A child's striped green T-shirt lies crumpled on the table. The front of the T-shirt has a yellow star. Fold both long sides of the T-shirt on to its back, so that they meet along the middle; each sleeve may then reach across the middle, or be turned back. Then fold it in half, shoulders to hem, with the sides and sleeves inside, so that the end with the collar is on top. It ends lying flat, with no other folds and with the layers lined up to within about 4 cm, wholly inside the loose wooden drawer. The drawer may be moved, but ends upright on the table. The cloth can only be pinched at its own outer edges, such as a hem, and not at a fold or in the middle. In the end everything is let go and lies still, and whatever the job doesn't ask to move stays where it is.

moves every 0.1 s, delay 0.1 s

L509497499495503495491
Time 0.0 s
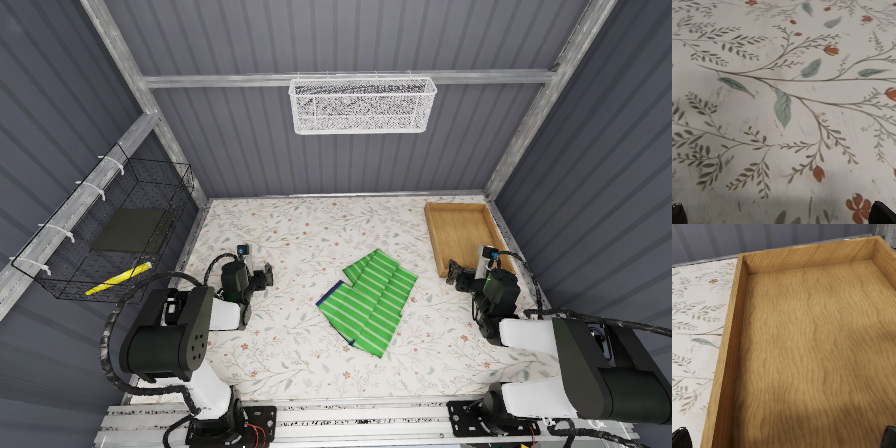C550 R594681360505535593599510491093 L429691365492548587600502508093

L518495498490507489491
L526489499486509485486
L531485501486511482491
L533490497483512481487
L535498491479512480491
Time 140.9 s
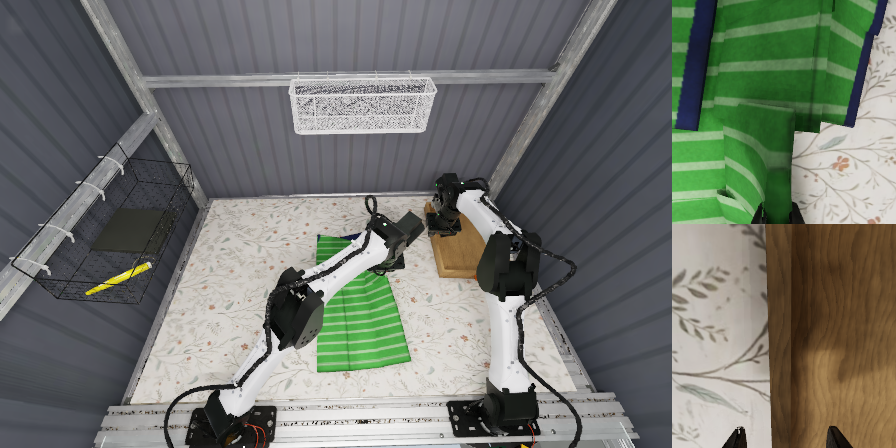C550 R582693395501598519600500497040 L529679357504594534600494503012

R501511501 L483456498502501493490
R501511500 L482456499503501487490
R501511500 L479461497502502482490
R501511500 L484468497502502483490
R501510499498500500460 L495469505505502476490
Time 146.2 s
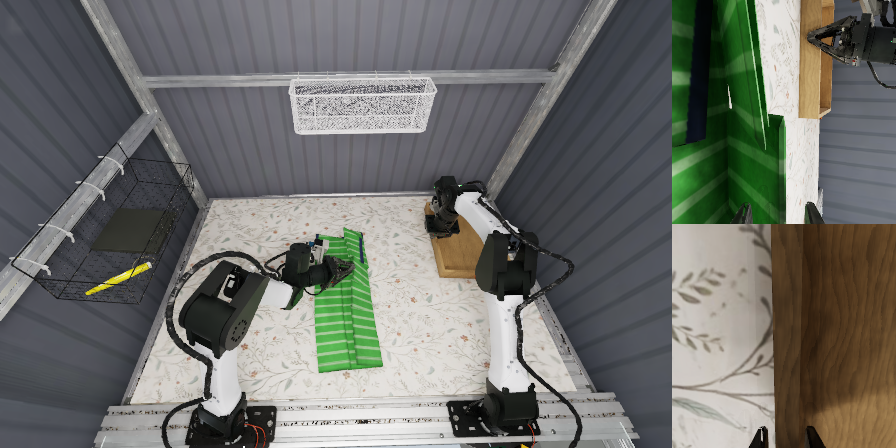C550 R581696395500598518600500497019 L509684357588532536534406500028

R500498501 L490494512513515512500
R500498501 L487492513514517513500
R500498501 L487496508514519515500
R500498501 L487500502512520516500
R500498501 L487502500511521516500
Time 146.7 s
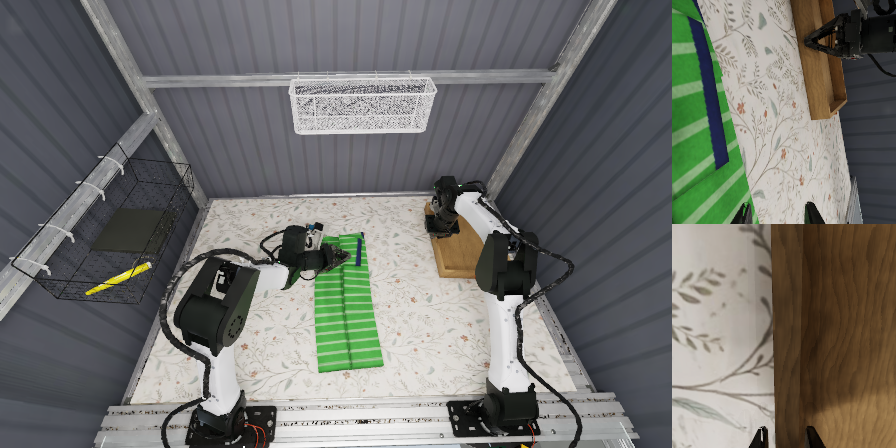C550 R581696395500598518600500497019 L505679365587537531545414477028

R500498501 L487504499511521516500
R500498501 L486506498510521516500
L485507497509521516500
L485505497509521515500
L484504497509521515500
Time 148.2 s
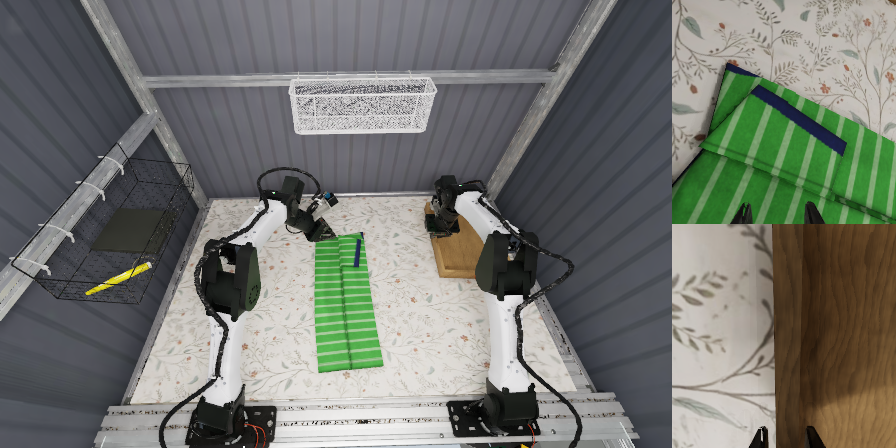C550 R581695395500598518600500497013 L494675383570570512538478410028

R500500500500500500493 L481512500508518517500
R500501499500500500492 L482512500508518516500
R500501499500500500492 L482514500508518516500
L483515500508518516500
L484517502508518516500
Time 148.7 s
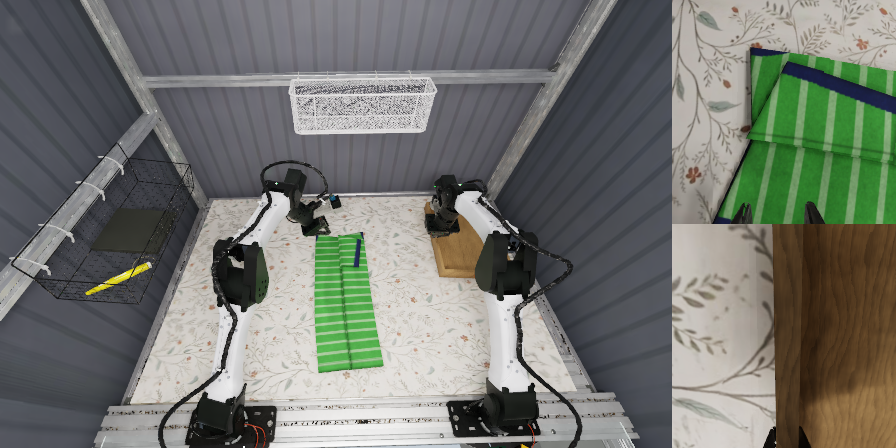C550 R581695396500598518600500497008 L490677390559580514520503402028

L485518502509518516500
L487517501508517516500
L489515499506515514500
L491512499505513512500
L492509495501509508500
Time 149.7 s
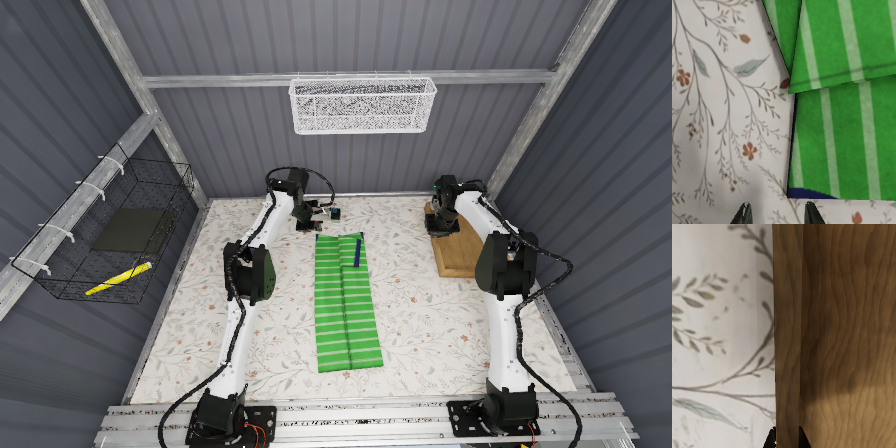C550 R581695396500598518600500497008 L483684399542588523489529405028

L498508491498506505500
L500507490497504503500
L500505489496503502500
L501504489495502501500
L501503489495502501500
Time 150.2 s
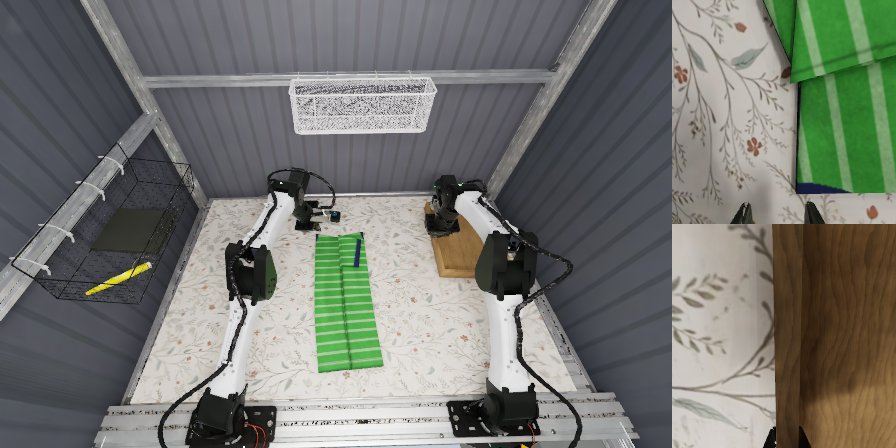C550 R581695396500598518600500497008 L482686400539589524483532407028

L501503488495501501500
L501504489495501500500
L501503490496501500500
L500501493497501500500
L500500495
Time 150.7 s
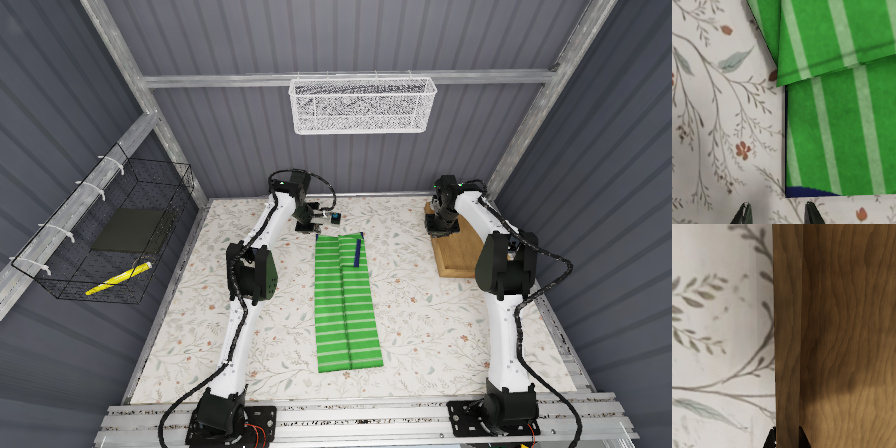C550 R581695396500598518600500497008 L483687398538590521482529406028

L501498498
L501497500
L501497501
L501497501
L502497501
L502497501
L501497501
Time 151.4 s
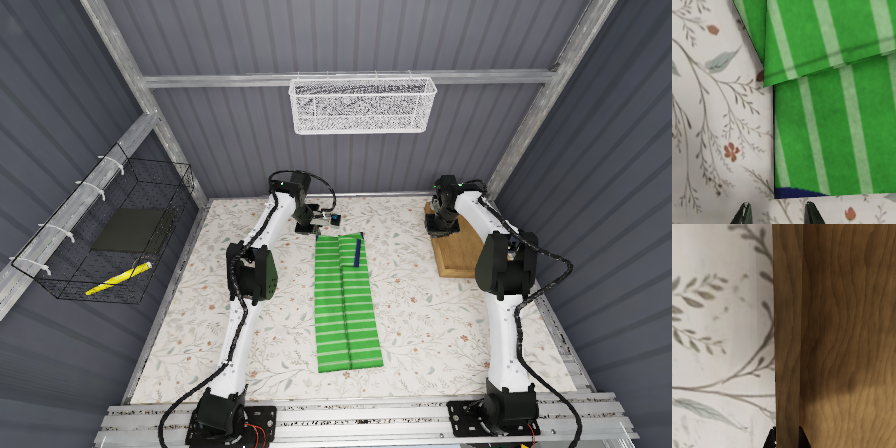C550 R581695396500598518600500497008 L482687397538591519482527406028

L501497501
L501497501
L500497501
L500497502
L500497502
L500498502
L500498502
L500498501
R496488493 L500498501
R493476488 L500498501
R485476476499499500492 L500498500
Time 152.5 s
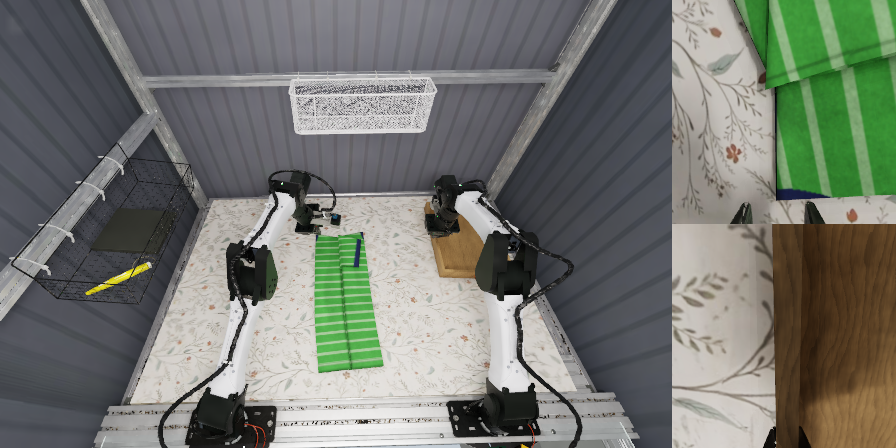C550 R581695395500598518600500497008 L483687397538590519482528406028

R479476465
R471476458500498500492
R468477459
R469480465504499500492
R472481469505500500492
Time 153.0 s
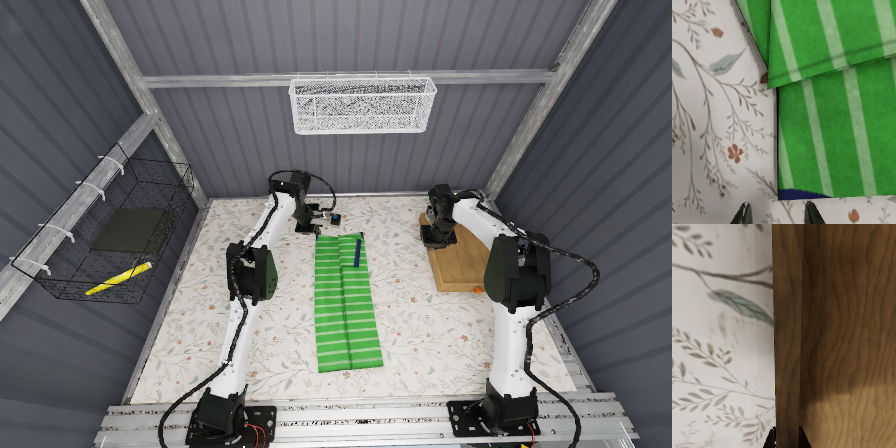C550 R574694380499599513600501501008 L483687397539590519482528406028

R473481471506500500492
R473480471506500500492 L500497500
R472480471506500500492 L500497500
R473480472506501500492
R473481473507501500492
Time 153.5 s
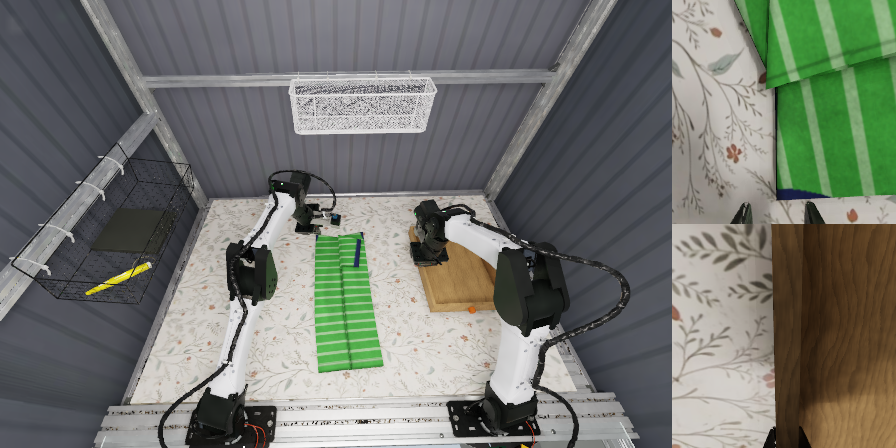C550 R563693364499599512600501505008 L483687397539590519482528406028

R474481473507501500492
R483481485507502500492
R483481486507502500492
R482482484507502500492
R478483475507502499492
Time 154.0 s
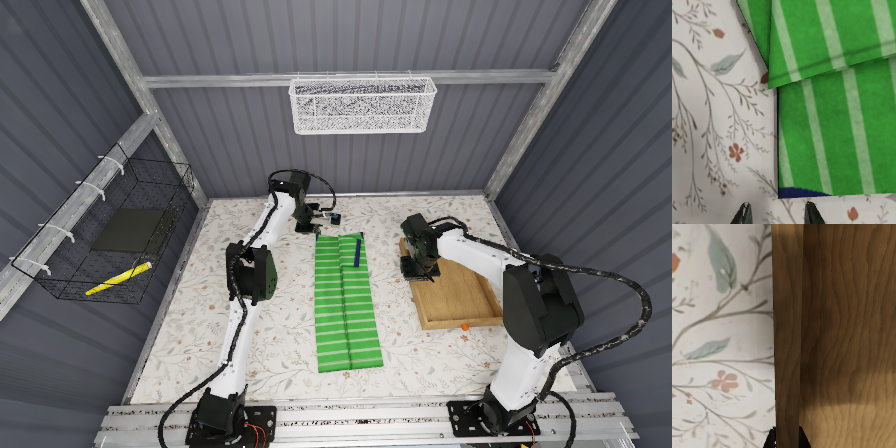C550 R554693351497599512600502507008 L483686397539590519482528406028

R474483470507501499492
R475484471507501499492
R477484474507502499492
R487485488507503499492
R487485487507504499492
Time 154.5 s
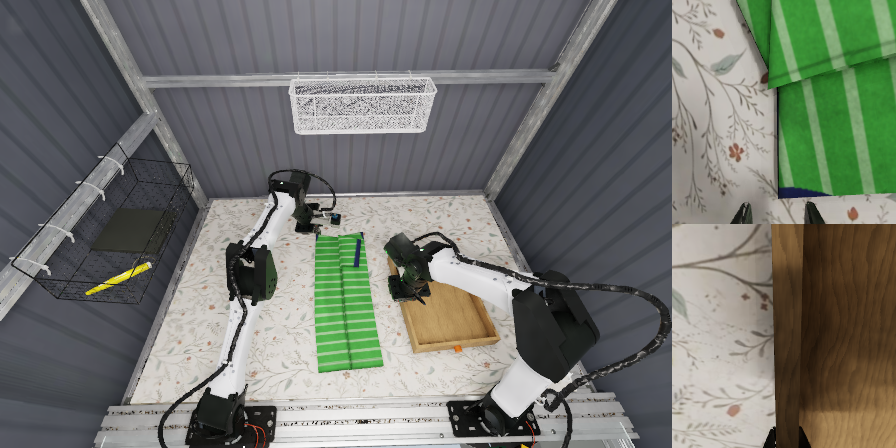C550 R543692336496599511599503512008 L483686397539590519482528406028

R486486485507503498492
R484486480507503498492
R485486482507502498492
R491490489507503498492
R496494495507504498492
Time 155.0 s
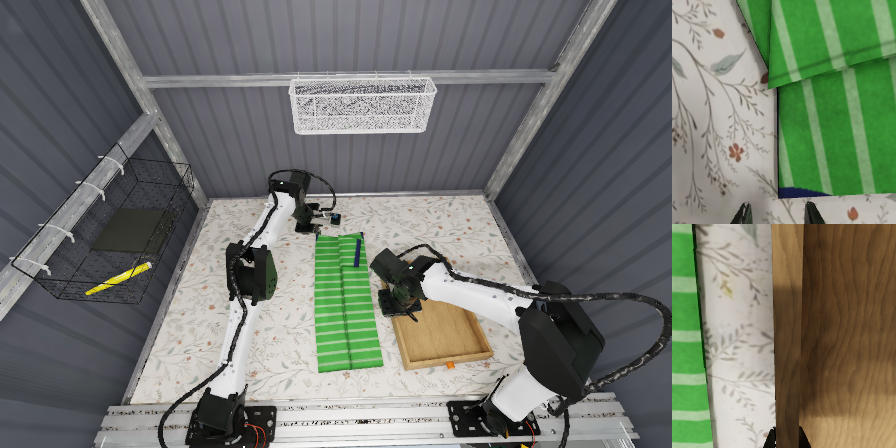C550 R536692326495599511599503513008 L483686397539590519482528406028

R497496497507504498492
R496495498507503498492
R496493499506503499492
R497494501505503499492
R499496503505502500492
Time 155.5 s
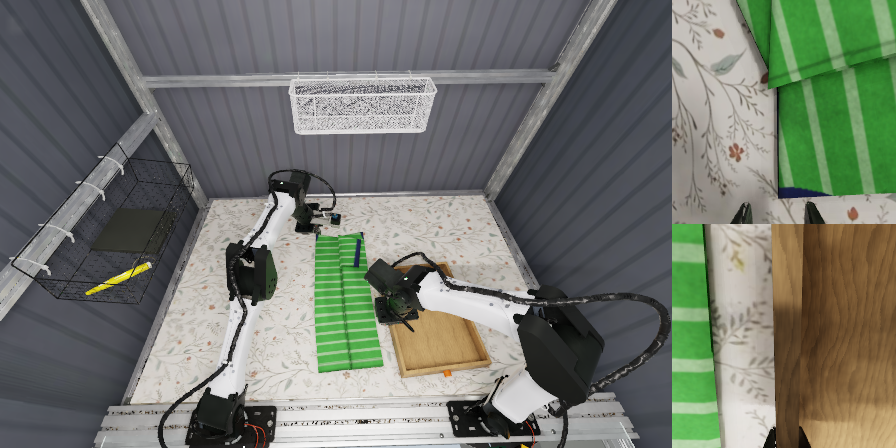C550 R534694323497599514599501512008 L483686397539590519482528406028

R500499504504502499492
R500501503504502499492
R499500503503502500492
R499499503503502500492
R499499503503502500492
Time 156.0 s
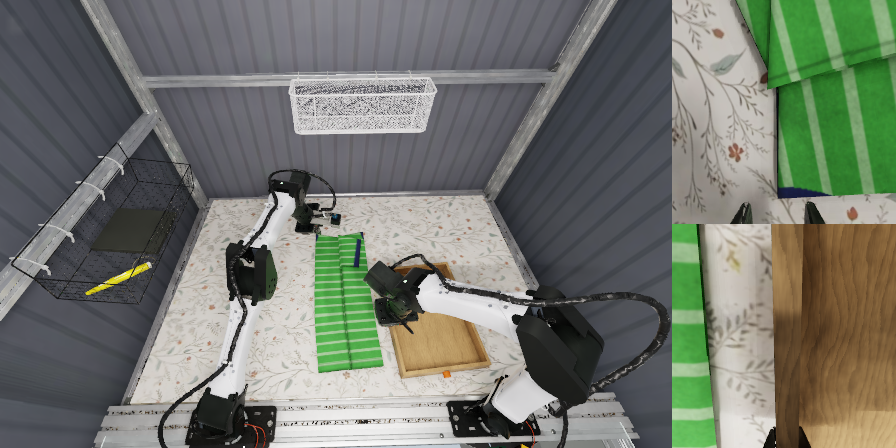C550 R534695323498599515599500512008 L483687397539590519482528406028

R499499503503502500492
R499499503503502500492
R499499503503502500492
R499499503503502500492
R499499503503502500492
R499499503503502500492
R499499503503502500528
R499499503502502500528
R499498503502501500521
R498496504
R498496503
R498497502
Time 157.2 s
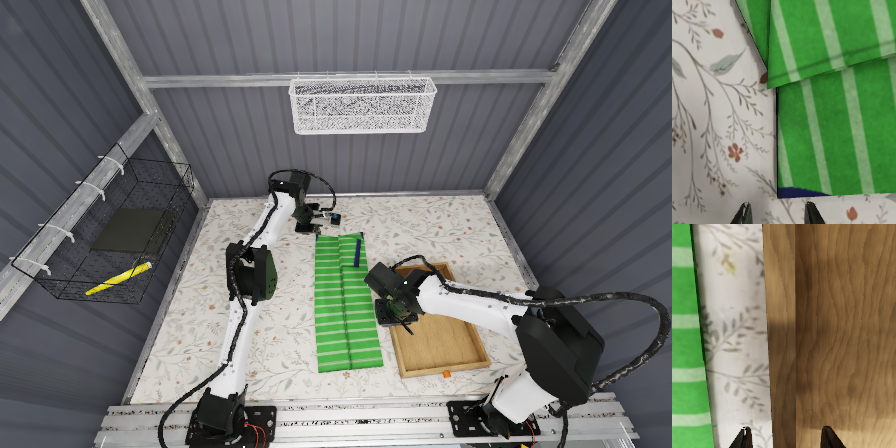C550 R534696323498599517599500510035 L483687397539590519482528406028

R498497502
R498497502
R498483498501498501500
R498468494501496501500
R499461490501494500500
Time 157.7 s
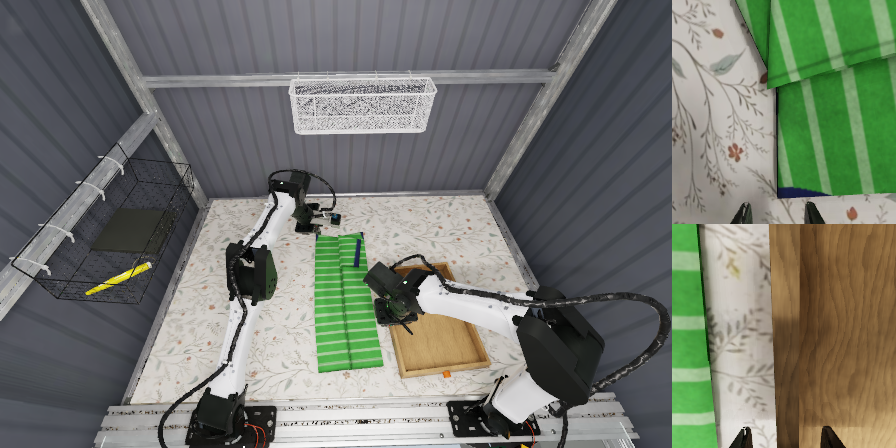C550 R534694323498598518599500511035 L483687397539590519482528406028

R500465486500487500500
R502477481499481498500
R503489477498476497500
R501493477498473498500
R499496477498472499500
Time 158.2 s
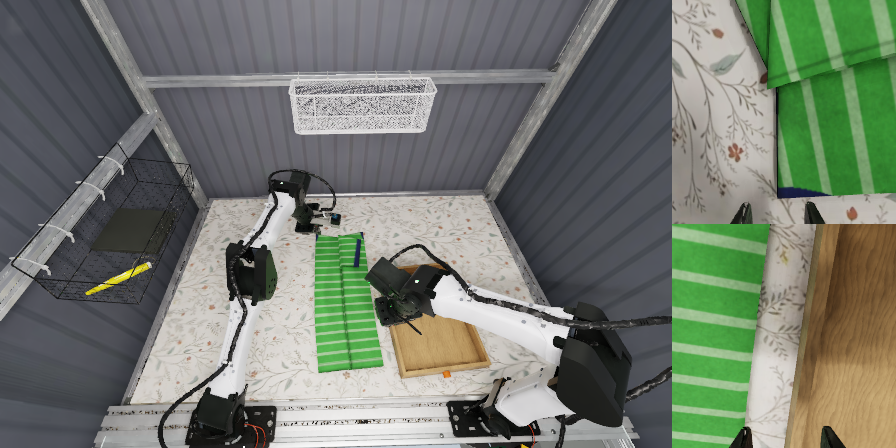C550 R532681320492597521596502527035 L483687397539590519482528406028

R499499476498471499500
R498502475497470498500
R498503475497470499500
R497504475497470499500
R498505475497470500500
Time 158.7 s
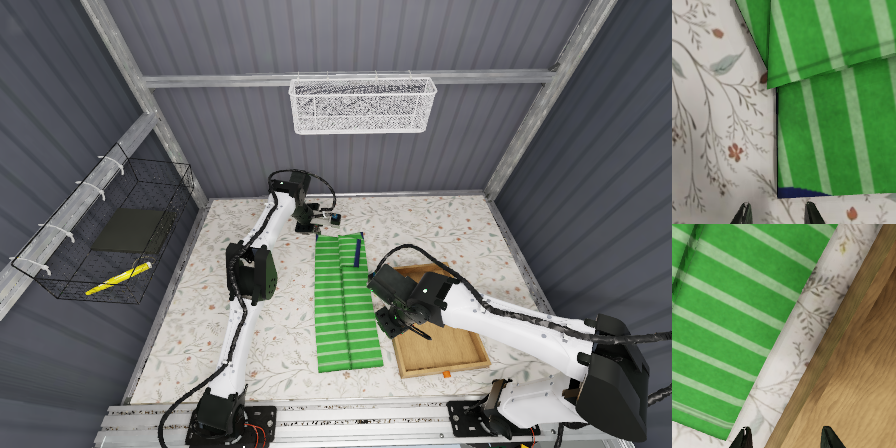C550 R530679314486597520583500556035 L483687397539590519482528406028

R496505476498470500500
R496505476498470500500
R494507477498470501500
R493508477498470501500
R492511478498470502500 L502508504502501500500
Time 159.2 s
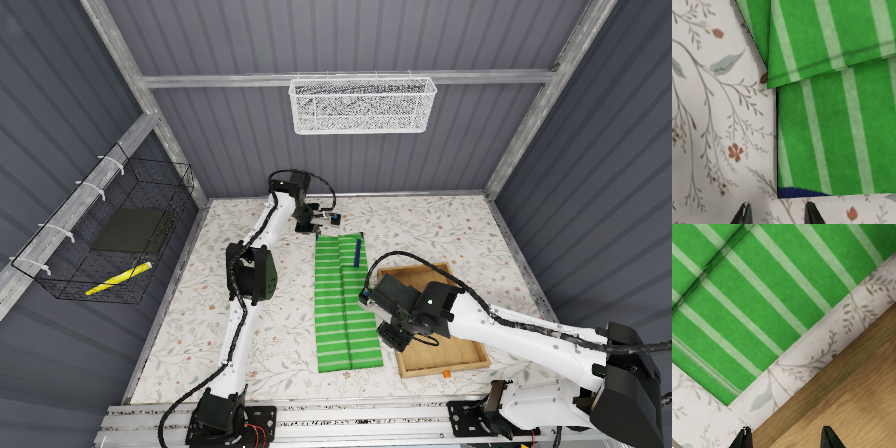C550 R529679307482597515559499580035 L483686397539590519482528406028

R491512478498469502500 L504515508504502499500
R490514478499469503500 L505519508504501499500
R489516478499469503500 L504518507503501499500
R488518477499470503500 L504508508504501499500
R487518478498470504500 L503502508504501499500
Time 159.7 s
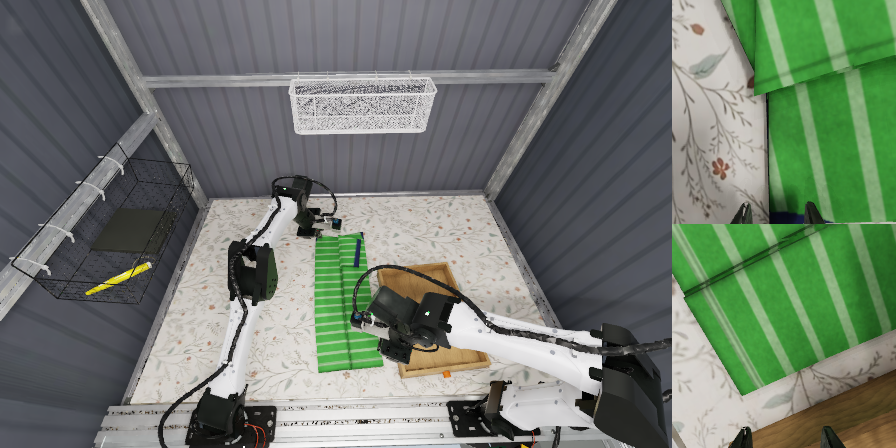C550 R526683301479597509529498596035 L484692398539590519481528406028

R487522479498471503500 L501505505
R488525480498473503500 L501508503
R490525482497477502500 L500509502
R493524486497484501500 L500511501
R494520490497490502500 L500510500
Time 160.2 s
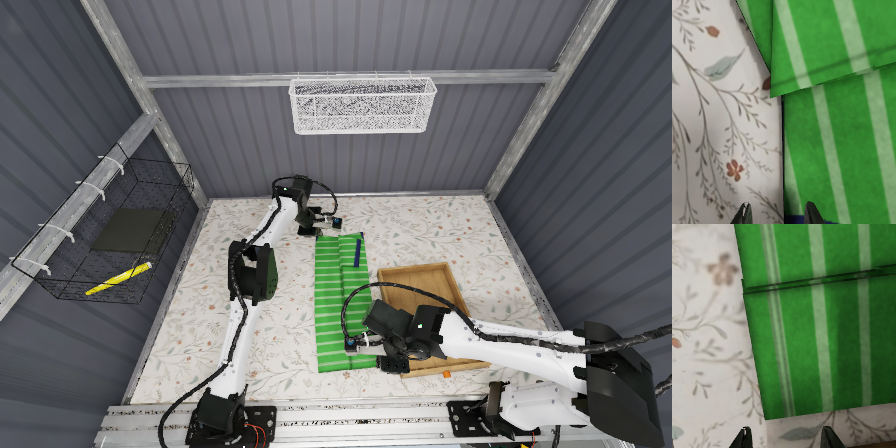C550 R523690296475597503500496600035 L484693399539589522481531407028

R496519492496493501500 L500509500
R497518492496495501500 L500509500
R497518492496495501500 L500508500
R498518491495496500500 L500506501
R499518491495496500500 L500507500
